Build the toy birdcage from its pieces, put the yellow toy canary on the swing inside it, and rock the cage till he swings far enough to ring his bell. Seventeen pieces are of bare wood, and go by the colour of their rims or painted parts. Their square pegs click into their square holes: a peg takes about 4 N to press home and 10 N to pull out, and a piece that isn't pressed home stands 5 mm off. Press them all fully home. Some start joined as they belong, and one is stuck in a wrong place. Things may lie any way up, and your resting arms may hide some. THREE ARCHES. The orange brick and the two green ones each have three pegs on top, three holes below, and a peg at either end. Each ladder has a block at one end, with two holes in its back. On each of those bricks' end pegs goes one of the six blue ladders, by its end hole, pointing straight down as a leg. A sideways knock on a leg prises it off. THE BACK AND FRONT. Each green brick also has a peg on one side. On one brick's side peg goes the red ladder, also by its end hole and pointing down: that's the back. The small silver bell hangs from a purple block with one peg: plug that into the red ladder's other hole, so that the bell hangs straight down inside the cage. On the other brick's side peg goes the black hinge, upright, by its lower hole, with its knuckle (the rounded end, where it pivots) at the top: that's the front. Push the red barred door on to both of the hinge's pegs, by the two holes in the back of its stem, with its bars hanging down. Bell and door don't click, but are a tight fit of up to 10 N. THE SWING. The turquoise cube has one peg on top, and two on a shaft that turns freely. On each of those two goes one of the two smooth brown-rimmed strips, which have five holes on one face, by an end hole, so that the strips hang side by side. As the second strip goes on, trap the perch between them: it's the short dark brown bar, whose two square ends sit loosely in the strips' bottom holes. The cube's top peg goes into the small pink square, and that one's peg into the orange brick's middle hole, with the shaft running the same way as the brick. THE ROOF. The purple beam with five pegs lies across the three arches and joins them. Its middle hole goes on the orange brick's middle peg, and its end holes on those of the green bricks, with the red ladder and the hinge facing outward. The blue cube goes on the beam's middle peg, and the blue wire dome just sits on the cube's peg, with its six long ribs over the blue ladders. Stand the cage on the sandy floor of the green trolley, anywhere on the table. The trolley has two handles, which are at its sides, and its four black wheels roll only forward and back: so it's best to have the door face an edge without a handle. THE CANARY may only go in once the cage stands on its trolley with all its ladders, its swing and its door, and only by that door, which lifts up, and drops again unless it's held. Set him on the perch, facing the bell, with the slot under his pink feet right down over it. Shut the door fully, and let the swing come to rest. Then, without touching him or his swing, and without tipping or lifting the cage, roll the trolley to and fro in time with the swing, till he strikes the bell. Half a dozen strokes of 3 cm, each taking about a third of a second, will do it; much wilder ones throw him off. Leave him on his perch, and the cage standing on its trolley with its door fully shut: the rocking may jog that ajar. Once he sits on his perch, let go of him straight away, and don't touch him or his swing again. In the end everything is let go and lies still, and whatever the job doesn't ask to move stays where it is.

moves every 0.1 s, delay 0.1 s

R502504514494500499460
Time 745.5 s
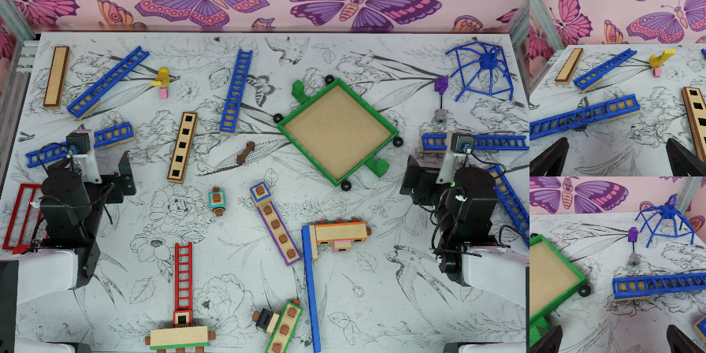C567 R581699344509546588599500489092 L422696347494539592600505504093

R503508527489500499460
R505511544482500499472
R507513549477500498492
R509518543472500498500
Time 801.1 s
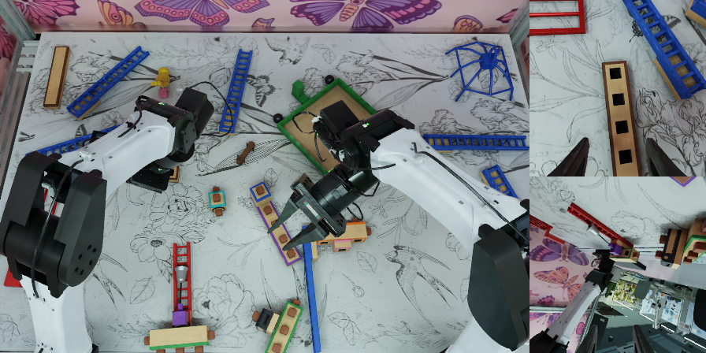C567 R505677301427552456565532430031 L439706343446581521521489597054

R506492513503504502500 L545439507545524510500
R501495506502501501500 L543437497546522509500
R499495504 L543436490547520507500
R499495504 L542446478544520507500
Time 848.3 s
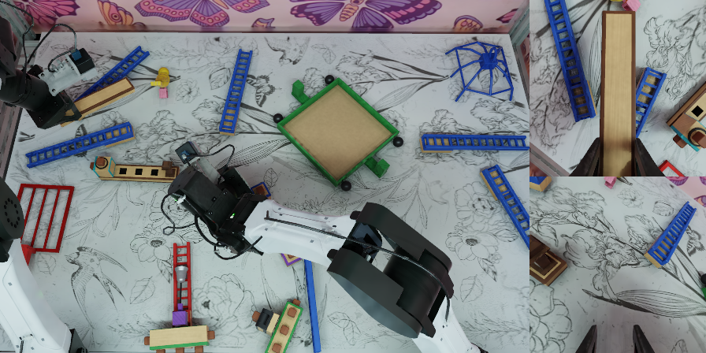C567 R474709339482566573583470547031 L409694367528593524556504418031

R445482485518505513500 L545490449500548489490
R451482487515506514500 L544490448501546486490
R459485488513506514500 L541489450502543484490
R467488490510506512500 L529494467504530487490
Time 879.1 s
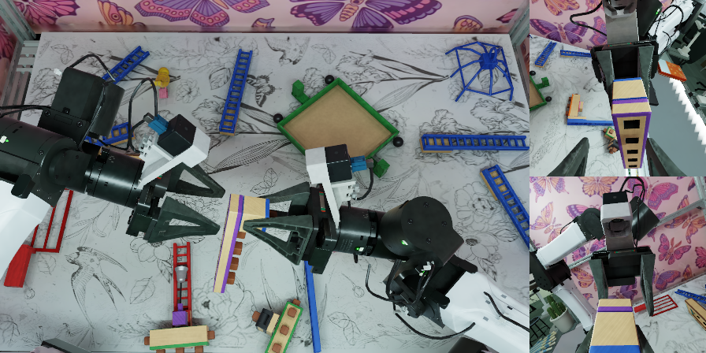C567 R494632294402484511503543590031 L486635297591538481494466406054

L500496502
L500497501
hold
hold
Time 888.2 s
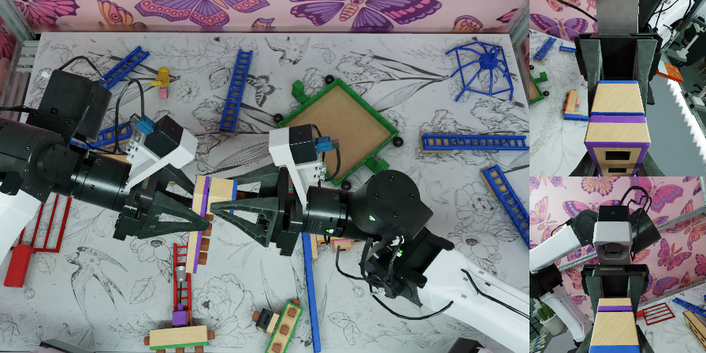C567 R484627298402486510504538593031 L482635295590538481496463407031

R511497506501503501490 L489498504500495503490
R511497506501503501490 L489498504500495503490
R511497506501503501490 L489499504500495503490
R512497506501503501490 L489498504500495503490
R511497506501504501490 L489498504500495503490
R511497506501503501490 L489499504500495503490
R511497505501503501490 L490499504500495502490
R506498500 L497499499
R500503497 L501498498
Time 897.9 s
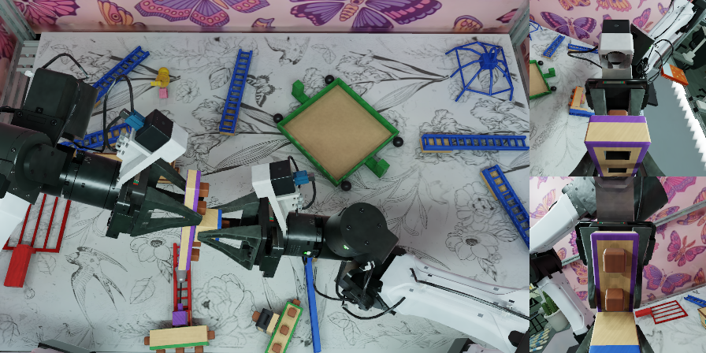C567 R479641294402480504496538593031 L480634297590540486503462408031

R500502498 L501502500500500500490
R500502499 L500502500
R501502500 L500502500
R501502500 L500502500
R501502499 L500502500
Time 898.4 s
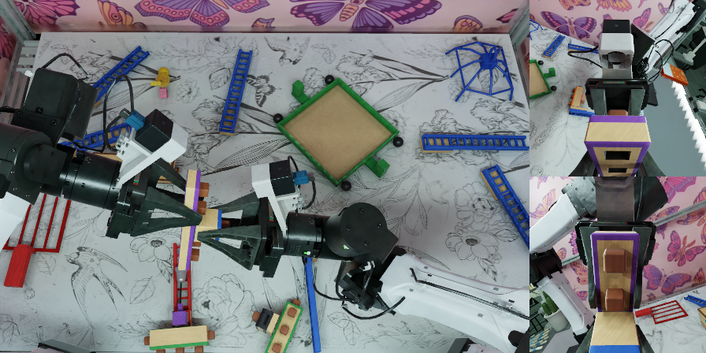C567 R479641294402480504496538593031 L480634297590540486503462408031

R501502500 L500502500
R501502500 L500502500
R501502499 L500502500
R501502499 L500502500
R501502500
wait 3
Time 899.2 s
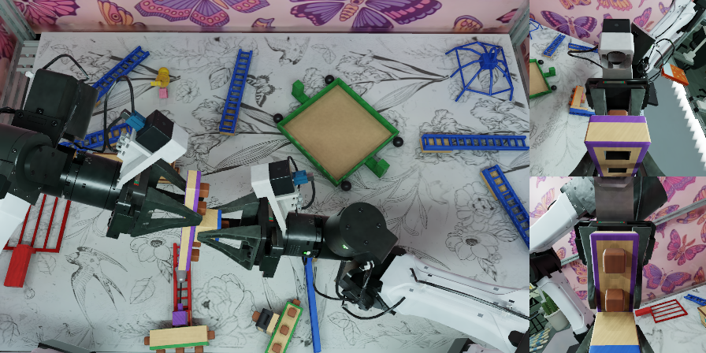C567 R479642294402481504497538592031 L480635297590541486503462408031

hold
L500500500500501500524
L500500500500501500524
L500500500500500500522
R501499498
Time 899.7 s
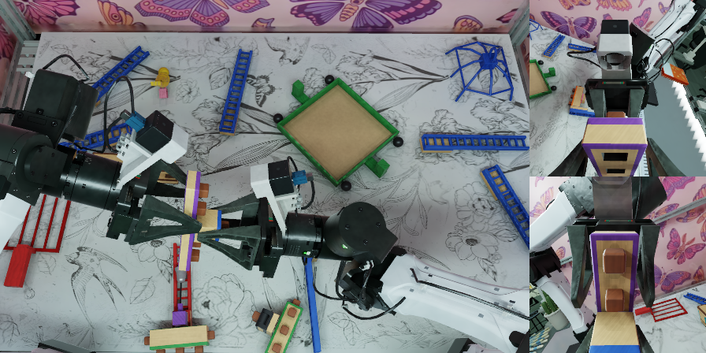C567 R479642294402481504497539592031 L480635297590541486503462408053

R501499498
R501498499
R501497499
R501497499
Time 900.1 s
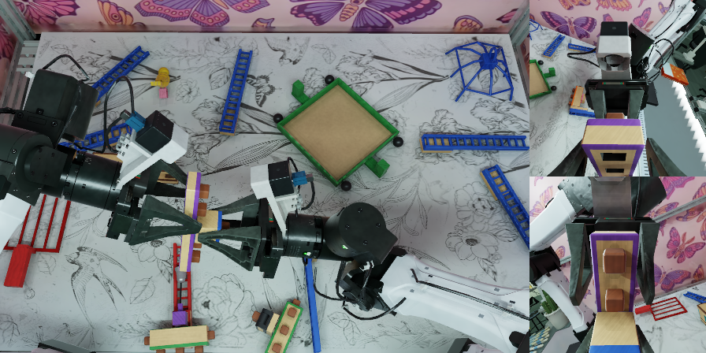C567 R479642294402482504497539592031 L480635297590541486503462408054

R500497499
hold
hold
hold
R507501500
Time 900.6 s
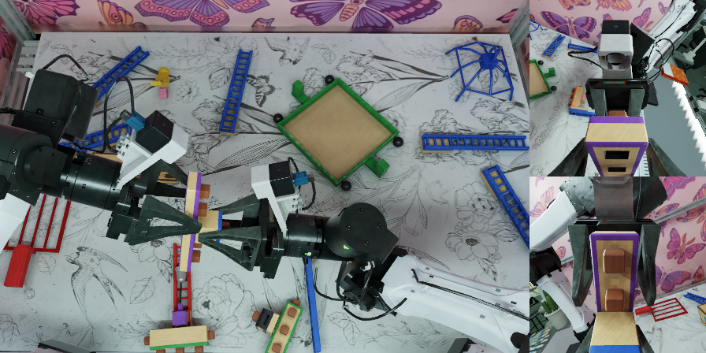C567 R479642294402481504497538592031 L480635297590541486503462408054

R514503500
R523508501498500499490
R528509503497500498490
R520516508491501494490
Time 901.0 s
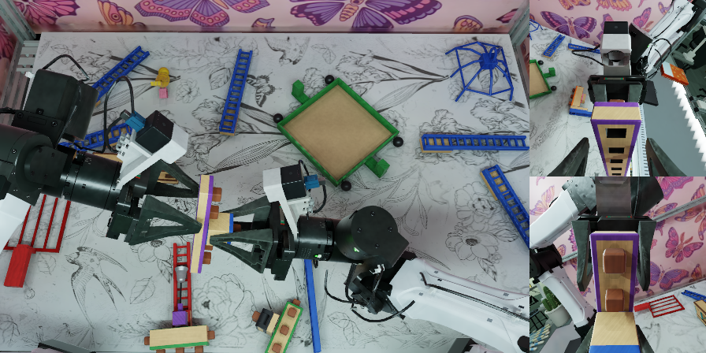C567 R484644294402482505498538592031 L480635297590541486503462408054

R509524512484501490490
R501532515478501487490
R499539518475502485490
R500548524468504481490
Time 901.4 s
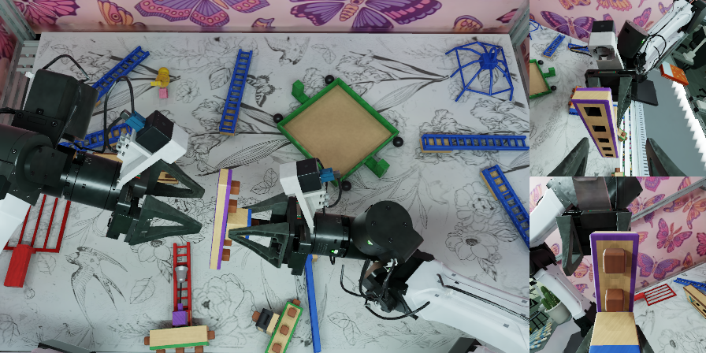C567 R488649297401489509503547588031 L480635297590541486503462408054

R501557528462506478490
R497562535457510474490 L498490494506500499500
R494565538455512471490 L496479487511500497500
R487565541457515467490 L494470480515500496500
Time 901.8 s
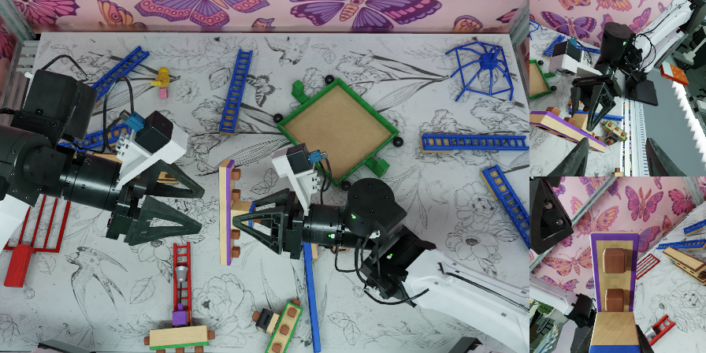C567 R488662305402512515519570569031 L480634296590540486503463407054

R485565543459516463490 L493466478517500496500
R483566540464517458490 L495475486512500497500
R485568534467516453490 L498488495506500498500
R490568520473512448490 L499499501
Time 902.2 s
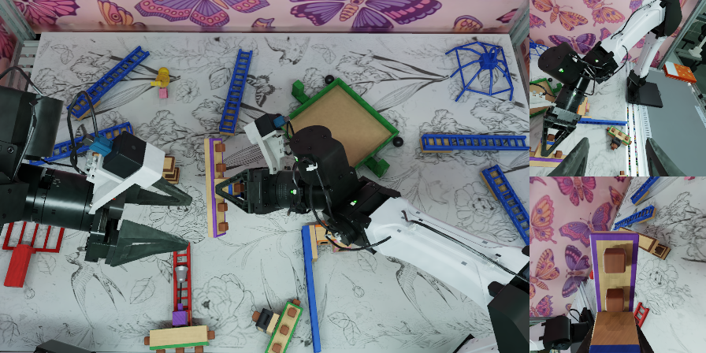C567 R481675322414547520551577538031 L478624289592538493501478402054

R496568509477509445490 L500502504
R510565495482504442490 L500502504
R522562487485501439490 L500502503
R537556477487496439490 L500502503
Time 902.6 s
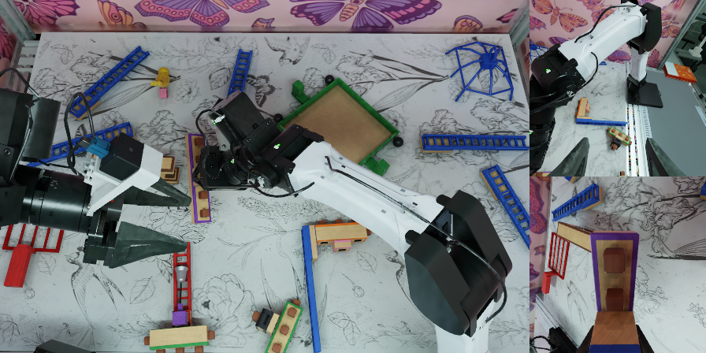C567 R472689331444581515582553522031 L478624289592538493501478402054

R547550471489493438490 L500501503
R549550471490494451490 L500501502
R545550475492496464490
R539538481493498476490
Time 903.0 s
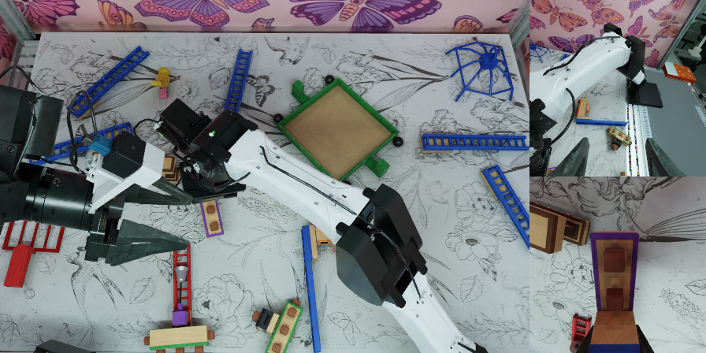C567 R475701327483598507596515524031 L478624290592538492501478402054

R528525488495499484490
R519516492496500489490
R516514492496500490490
R516514492496500490490
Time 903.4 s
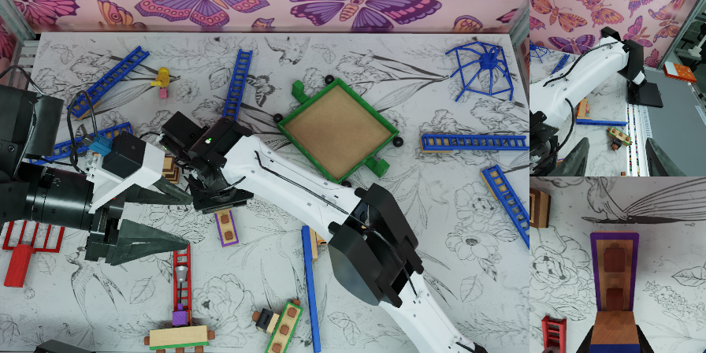C567 R479706325492600505597507525031 L478624290592538492500478402054

R516514492496500490490
R513512492496500492490
R509508494497500494490
R505502496499500497490
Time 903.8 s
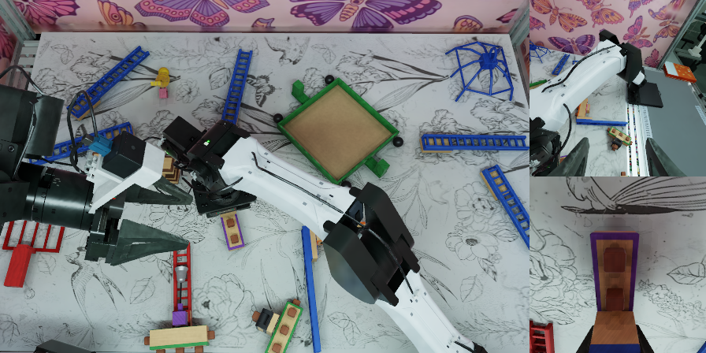C567 R482709324498600502597501525031 L478624290592537492500478402054

R502499498
R499498499
R498498499
R498498499
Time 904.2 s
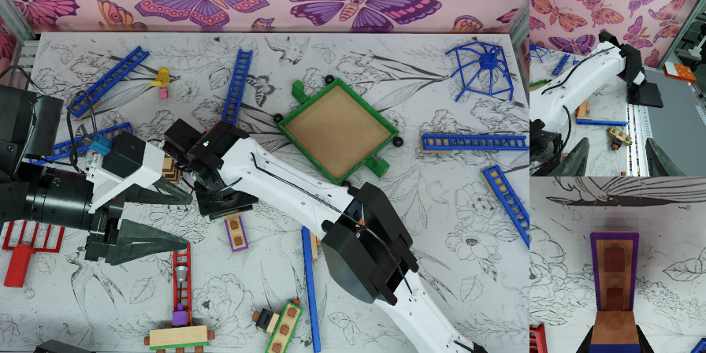C567 R483709323501600502597499525031 L478624290592538492501478402054

R498498499
R499498500
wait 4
R500501501
R500504501499501501490
R500506501
R499507502
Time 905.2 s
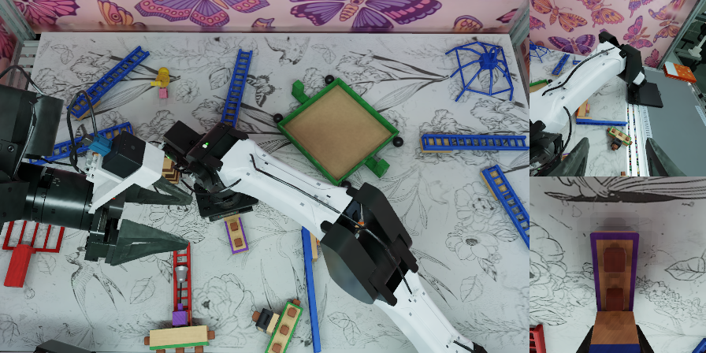C567 R483710323501600501597499525031 L478624290592538492501478402054

R499510502
R499508502
R499506502
R499504502
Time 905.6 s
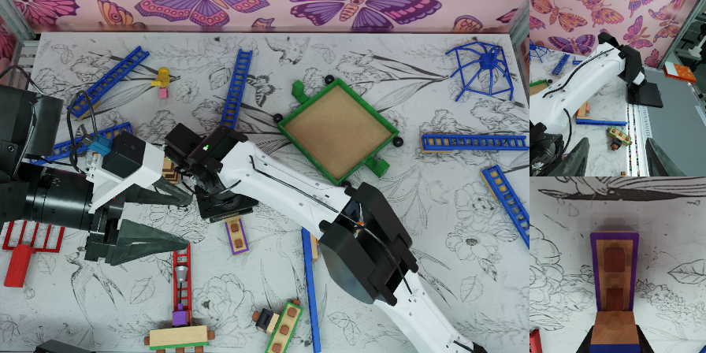C567 R483712323501600501597499525031 L478624290592538492501478402054

R499503502
R499503501
R500503501
R500503500
